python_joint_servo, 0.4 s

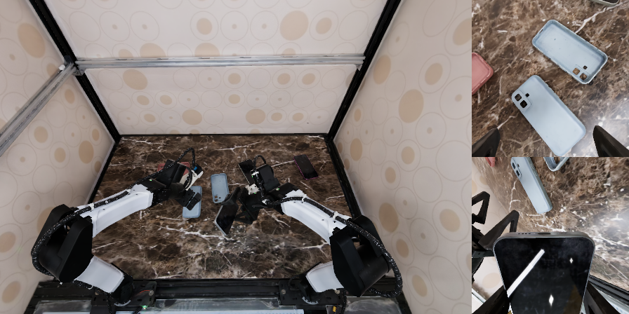R joints 30 82 51 -26 -40 70, 234 -43 148, 3 77 -63, -44 -56 -70, 71. L joints -28 89 56 -24 0 13, 335 118 109, 48 -26 -84, -65 -75 -13, 94. Camera -133 -62 885, 64 0 -77, -1 -100 0
right.servo_j([0.521, 1.428, 0.882, -0.446, -0.706, 1.218])
right.gripper.move(0.071)
left.servo_j([-0.497, 1.555, 0.971, -0.416, -0.001, 0.235])
left.gripper.move(0.094)

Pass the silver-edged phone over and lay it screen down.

right.servo_j([0.397, 1.561, 0.837, 0.207, -1.106, 1.395])
right.gripper.move(0.059)
left.servo_j([-0.471, 1.385, 0.754, -0.022, 0.166, 0.546])
left.gripper.move(0.095)
